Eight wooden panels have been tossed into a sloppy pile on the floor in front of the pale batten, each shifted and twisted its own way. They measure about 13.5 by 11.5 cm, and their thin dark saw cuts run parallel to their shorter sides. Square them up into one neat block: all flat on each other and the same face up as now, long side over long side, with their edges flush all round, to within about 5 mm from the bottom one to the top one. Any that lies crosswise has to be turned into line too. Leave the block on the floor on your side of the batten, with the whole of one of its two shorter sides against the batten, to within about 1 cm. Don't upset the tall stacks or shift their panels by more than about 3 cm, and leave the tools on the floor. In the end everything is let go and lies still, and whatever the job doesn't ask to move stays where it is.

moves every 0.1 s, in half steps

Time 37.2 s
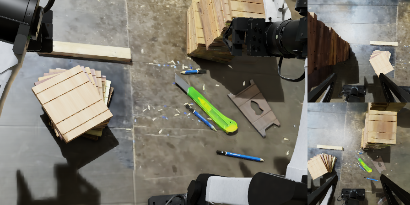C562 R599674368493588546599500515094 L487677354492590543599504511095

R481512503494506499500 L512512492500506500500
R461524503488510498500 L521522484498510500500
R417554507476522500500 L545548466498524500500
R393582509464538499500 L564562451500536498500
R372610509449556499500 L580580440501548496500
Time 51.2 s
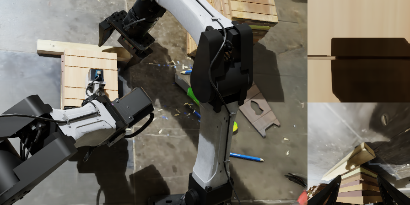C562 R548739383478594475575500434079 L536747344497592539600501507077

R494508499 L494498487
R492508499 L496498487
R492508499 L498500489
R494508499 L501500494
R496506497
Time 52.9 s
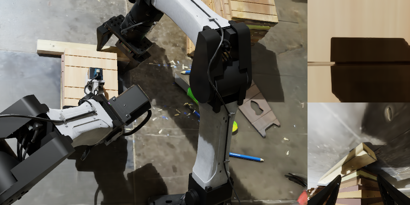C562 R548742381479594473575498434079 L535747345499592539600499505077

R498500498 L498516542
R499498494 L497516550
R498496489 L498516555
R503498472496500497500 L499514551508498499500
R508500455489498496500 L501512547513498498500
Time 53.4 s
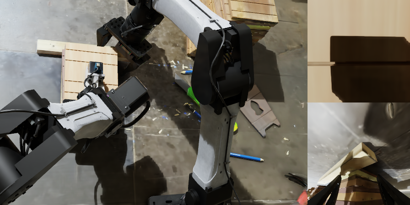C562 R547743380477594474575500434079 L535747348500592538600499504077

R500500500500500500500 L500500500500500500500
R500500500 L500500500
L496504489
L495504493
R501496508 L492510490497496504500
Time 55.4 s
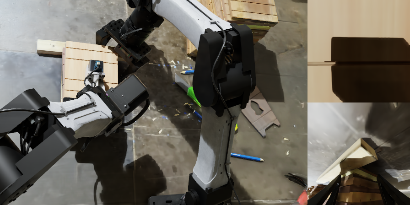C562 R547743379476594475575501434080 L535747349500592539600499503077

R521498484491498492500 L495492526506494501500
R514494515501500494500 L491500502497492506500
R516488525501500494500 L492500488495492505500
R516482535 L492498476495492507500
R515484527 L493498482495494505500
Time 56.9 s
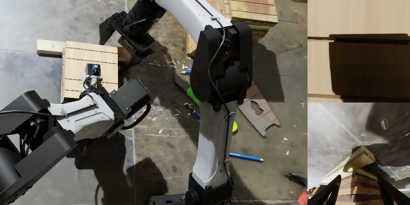C562 R549741383479594475575499434080 L534747346496593536600502507077

L503500505
L503500505
hold
R514490501498506502500 L501496492504508501500
R530480502497512504500 L499492482506516499500
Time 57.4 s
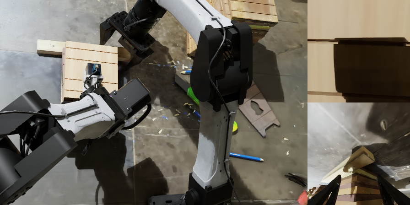C562 R550741384478594475575499433080 L534747346496593537600502506077

R557460498492524509500 L486480465513532498500
R579442492490532512500 L470468452516546499500
R580428474488540518500 L440452448523558498500
R573420459488542522500 L419444453525566497500
R545430443489542524500 L394442460525568497500
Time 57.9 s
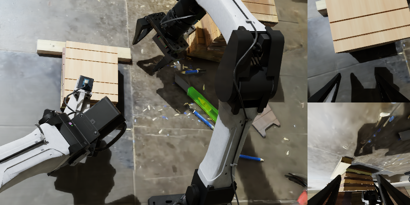C562 R568734383467591475557498418080 L523737337512587549598498479077

R523444439489542524500 L378444465521570498500
R504462446492534523500 L394464466511564504500
R491472462496528520500 L422486459505562507500
R487480483501518514500 L473512458494556509500
R489482496504514511500 L505522462489544504500
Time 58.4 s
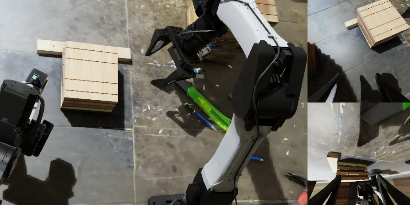C562 R571730373456586475543496410080 L502726335522580555592502460077

R487482504506508509500 L525520472492536501500
R489484502507506507500 L521514484496522497500
R490484500505506507500 L516510491499516496500
R490484500505506505500 L514510492499512496500
R492484501505504505500 L511508494499508496500
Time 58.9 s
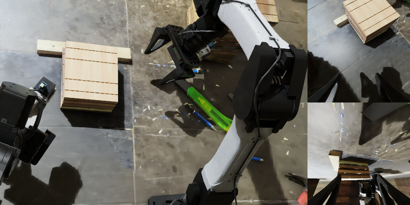C562 R570728374453585477541498409080 L504728332528582550586501450077

R496490501 L506504499
R496496499 L504500503
L501498504
L499498504
L499498504
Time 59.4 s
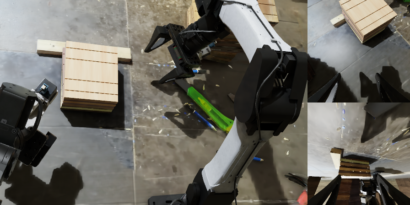C562 R569727374452585479540500408080 L505728332530582549585500448077

L499498504
hold
hold
hold
hold
R496506499500502498500 L500506512495508503500
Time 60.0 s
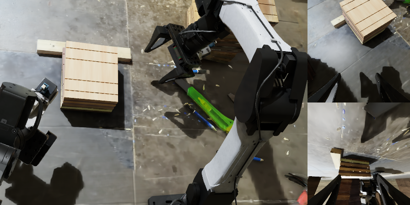C562 R569727374452585479540500408080 L505728332530581550585500448077

R492512497500504498500 L500510524491516506500
R483526495501510494500 L505520552486540512500
R473532493503516492500 L516516578490560512500
R460540495506520489500 L528514603496582509500
R457546500508526487500 L536516612501596508500
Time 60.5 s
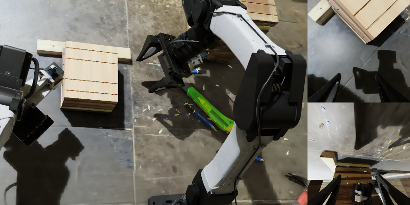C562 R565733369453586480534497406080 L505738343531592525570495429077

R456550508511530484500 L541518609504602509500
R457552514512534482500 L542520603507604507500
R458548521512536482500 L542524581505596507500
R461542525512536482500 L542528559501586506500
R473534527511536484500 L539524530497568504500
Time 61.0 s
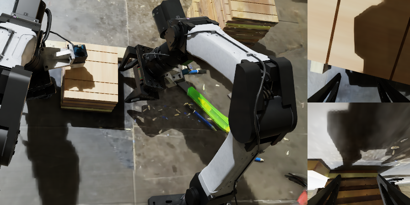C562 R555743367459590489518496402080 L511744366534593510524501403077

R481528527509536483500 L537520511496554499500
R485520526508528487500 L531514500492536497500
R481516523508520489500 L531510498492522497500
R480510519507510495500 L535504496493514495500
R481508513507504497500 L540502495493512495500
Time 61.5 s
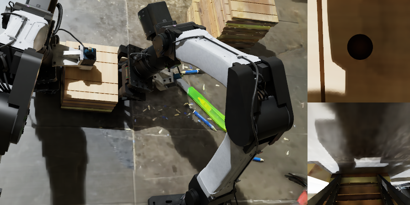C562 R551745369462593496505498400080 L516747369534594505507503400077

R482506511506502499500 L542500495493510493500
R478502508506498501500 L539498497495510493500
R474500507506496503500 L536498492493508493500
R468498506507494505500 L538498491494510491500
R466496508507492507500 L541498489494510491500
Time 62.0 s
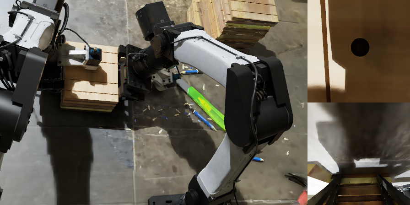C562 R551746369464593497504498400080 L518747370535594504504503400077

R464494508507492507500 L543496488494510491500
R464494508506492509500 L541498485494510491500
R464494508506492509500 L541498485494510491500
R470496507505494507500 L533498486494508491500
R479500506505496505500 L527500485491506492500
R484502507504498503500 L519502485491504494500
R493506507502500502500 L511504484491502496500
R501506506 L503504484491502496500
R507506507502502500500 L495504485488500498500
R517504507 L484500485490500498500
R525498507 L477498483490502498500
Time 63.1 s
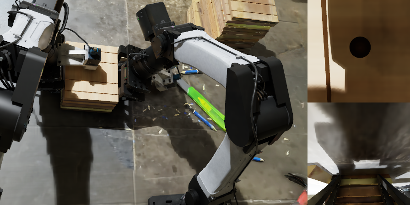C562 R552746369464593498503499400080 L517747370535594504505503400077

R523498506 L481498484490502498500
R513496505 L487498481490502498500
R504498501 L497498481490504498500
L499498482490504498500
L499498482490504498500
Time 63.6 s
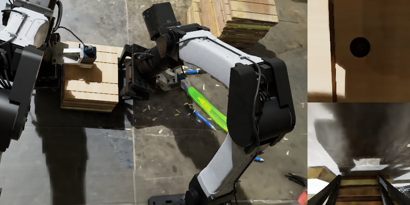C562 R554746370464593499502499400080 L515747370535594504505502400077

L499498482490504498500
L501496486492502497500
L501496492494500497500
L502496498
hold
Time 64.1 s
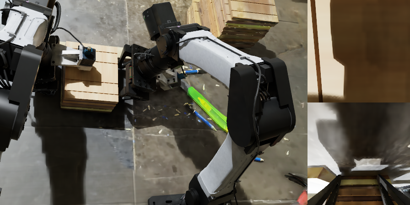C562 R554746370464593499503500400080 L515747368536593500504499400077

hold
hold
hold
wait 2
R504494501500496500500 L497498495500492500500
R506490501500494502500 L492492490500484498500
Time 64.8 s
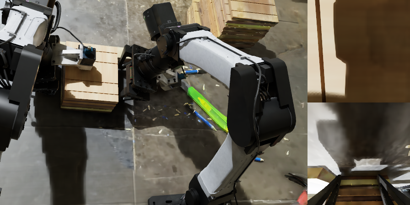C562 R555746370464593498504499400080 L515747368536593500505498400077

R514476503499486506500 L482480474501464496500
R517462505500480510500 L475464459503446494500
R524446511501472514500 L469446437506428491500
R526438511501466518500 L470436433513416486500
R531436510498462520500 L470436419515406483500
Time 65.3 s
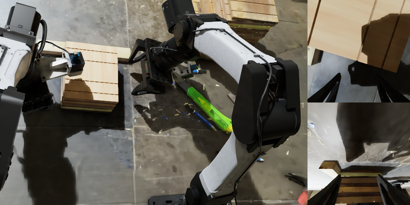C562 R561739372459591494515500401080 L510740354538592513539497408077

R534438504494458519500 L474438412518402481500
R535448498490458519500 L476446410520406481500
R534460492487460516500 L478452412520412481500
R525476486485468514500 L483468430515428484500
R515482484486474512500 L480484443508442489500
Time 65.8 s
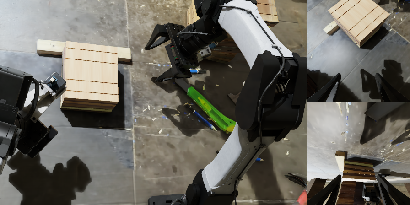C562 R569728376454588486534502406080 L507727335536581545577501436077

R503492484488482508500 L481502470501458496500
R498498489491488506500 L480516486496472501500
R495504493491494504500 L482514499497480504500
R494506499493496505500 L487508504502488502500
R493506503493498503500 L491506506504490503500
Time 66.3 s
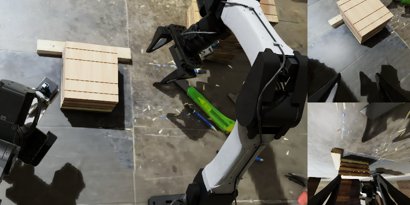C562 R570727373454586480540501408080 L506728332532582547584498446077

R493506505495500503500 L493504507506492503500
R495506503 L495502507506494503500
R496502501 L499496508506498501500
L501494508
L501496506
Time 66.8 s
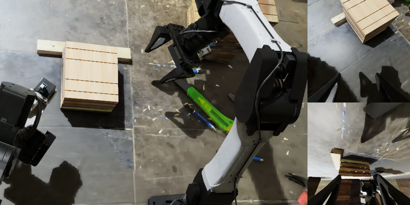C562 R569727374452585479540500408080 L505729332529582549586500449077

L501498504
hold
hold
hold
hold
R496506497 L502504511500510500500
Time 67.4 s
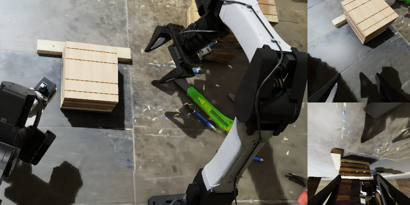C562 R569727374452585479540500408080 L505728333530581550586500449077

R492512497500504498500 L504508523500520500500
R481526492501510496500 L509518550500542500500
R472538489503516492500 L519522571502562498500
R459546488506522489500 L531516595507584495500
R455542500512526488500 L544502614516600489500
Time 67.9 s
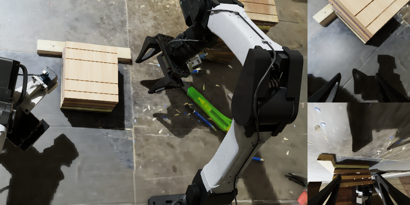C562 R565735369454586477534494406080 L504738342539587531570494429077

R455538510517532485500 L551496619523606486500
R456540516519536483500 L553500609523608486500
R460540519517536483500 L553504587521598486500
R461536523517536483500 L549510564512586488500
R473528527517538483500 L543510530504568489500
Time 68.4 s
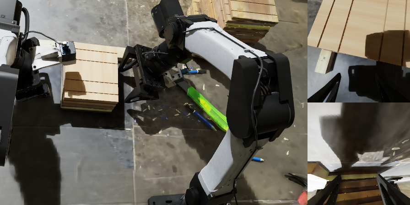C562 R555744367459590486518493402080 L511742366554583513521501402077

R483522527517538483500 L539508511498552489500
R485514526516530489500 L538506495494536491500
R483506525516520493500 L538506491492522490500
R480500521515512497500 L538500491492514490500
R481500515513506498500 L540494493492510490500
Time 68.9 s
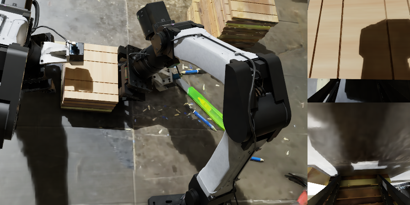C562 R551747369463593494505496400080 L516744369557582505503503400077

R482496511512502500500 L539490497492508488500
R478492510512498502500 L540488495492508488500
R472490509511496504500 L538490491492508488500
R466488508513494506500 L543490488492508486500
R464488510513492508500 L541490487492508486500
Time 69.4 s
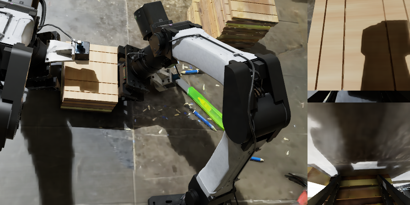C562 R551747369465594495504496400080 L519743370557582504502504400077

R464486510512492510500 L539492485490508486500
R474490509511494508500 L529494485490506488500
R484494509509498506500 L521498486490504490500
R494498509508500503500 L507502483489502492500
R505502507506502501500 L493504482489500494500
R504502509506502501500 L490494478489500494500
R502502509508502501500 L489484473489500494500
R501502508508500501500 L497476475487500494500
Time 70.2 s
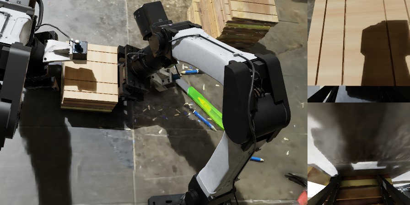C562 R551747369465594495504496400080 L517743369557582504502503400077

R501502508508500501500 L504466478489500494500
R494500509508500503500 L517466487491502492500
R490498508509498504500 L525464497496504491500
R485496505507498505500 L531466500498504489500
R482494507509496506500 L535470496496506489500
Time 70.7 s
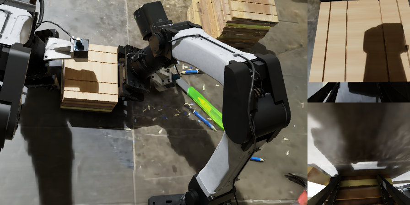C562 R551747369465594495504496400080 L518741369557582503501503400077

R476492508509496508500 L536474490494506489500
R472490509511494508500 L534474490494506489500
R472490509511494508500 L535476488494506489500
R472490509511494508500 L533476488494506487500
R480492509509496508500 L525480488494504489500
